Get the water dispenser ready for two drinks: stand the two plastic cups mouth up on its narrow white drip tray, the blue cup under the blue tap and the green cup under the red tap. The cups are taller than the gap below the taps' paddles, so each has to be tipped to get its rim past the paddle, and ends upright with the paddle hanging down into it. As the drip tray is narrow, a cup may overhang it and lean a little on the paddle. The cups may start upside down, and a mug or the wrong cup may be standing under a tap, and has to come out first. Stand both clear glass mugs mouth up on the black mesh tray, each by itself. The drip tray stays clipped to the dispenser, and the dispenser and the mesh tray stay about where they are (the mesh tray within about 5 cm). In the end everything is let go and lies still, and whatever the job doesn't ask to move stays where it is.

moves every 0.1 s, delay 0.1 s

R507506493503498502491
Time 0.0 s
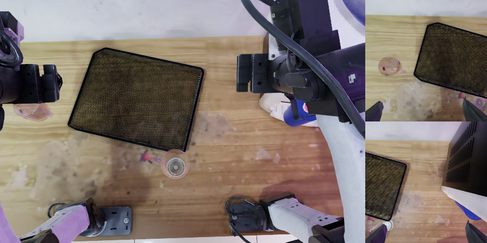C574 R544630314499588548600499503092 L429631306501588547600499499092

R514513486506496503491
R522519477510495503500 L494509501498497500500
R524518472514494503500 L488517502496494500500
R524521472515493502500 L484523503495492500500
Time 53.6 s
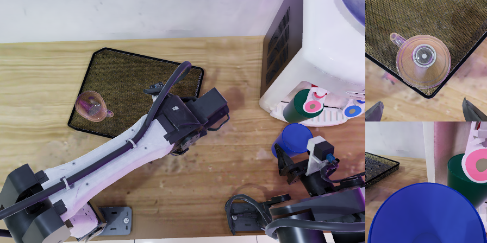C574 R572679291471526592596504529068 L495675291489596525593500537091

R535499490498514492490
R536497491498514495490
R541496490498516497490
R542494490498516498490
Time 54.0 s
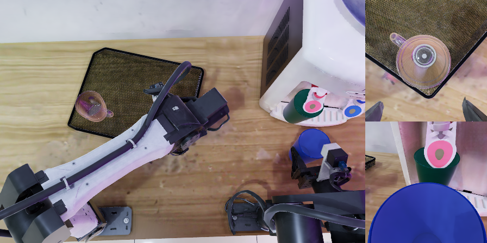C574 R584680288489529595599496512068 L495675291489596525593500537091

R541495489497516501490
R539496488497515503490
R537497488497514504490
R531497489498512504490
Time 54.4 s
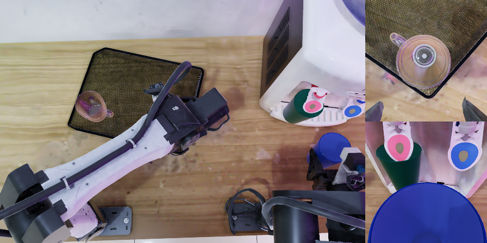C574 R596679285504531595600495497068 L495675291489596525593500537091

R526499490498510504490
R523500490498509503490
R521499491498507502490
R518499492498506501490
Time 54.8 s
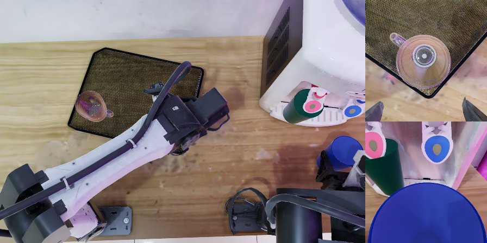C574 R602680283511533594599498489068 L495675291489596525593500537091

R515498493499505499490
R511497494499504499490
R506497497500502500490
R503498498501501500490
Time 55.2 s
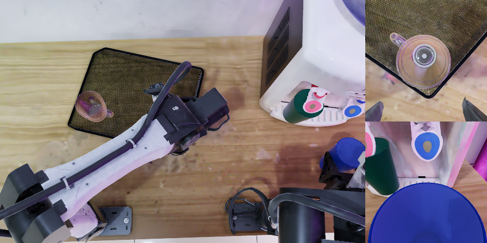C574 R604681282513534593599500486068 L495675291489596525593500537091

R501498499
R499499500502501500490
R498499501
R498499500
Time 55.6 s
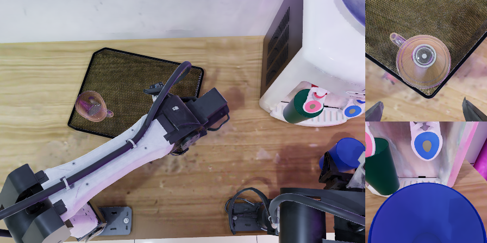C574 R604681282513534593599501486068 L495675291489596525593500537091

R499497500
R500497500
R500497500
R500497499
